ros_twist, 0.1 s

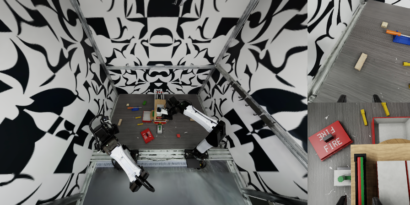R 261 -9 216, 2 57 -82, 100 -4 0, 27. L 172 399 251, 77 28 -58, 35 -94 0, 27. Camera -116 79 904, 62 -1 -78, -1 -100 1

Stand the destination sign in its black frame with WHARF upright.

right_twist: {linear: {x: 0.000, y: 0.000, z: 0.000}, angular: {x: 0.00, y: 0.00, z: 0.00}}
right_gripper: {position: 0.000}
left_twist: {linear: {x: 0.000, y: 0.000, z: 0.000}, angular: {x: 0.00, y: 0.00, z: 0.00}}
left_gripper: {position: 0.028}
